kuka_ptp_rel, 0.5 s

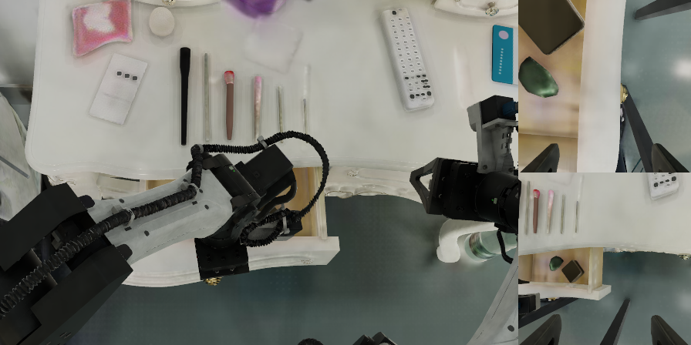R joints -40 73 62 -65 -31 -32, 245 -322 179, 49 26 -83, 2 -96 -29, 70. L joints -53 111 68 -46 3 30, 199 -41 7, -4 -3 -100, -99 -14 4, 71. Camera -4 4 895, 34 -12 -93, -3 -99 11

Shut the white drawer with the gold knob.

R: GRIP(70.4)
L: PTP_REL {A1 -0.06, A2 5.10, A3 -3.00, A4 7.93, A5 -0.04, A6 -0.04}
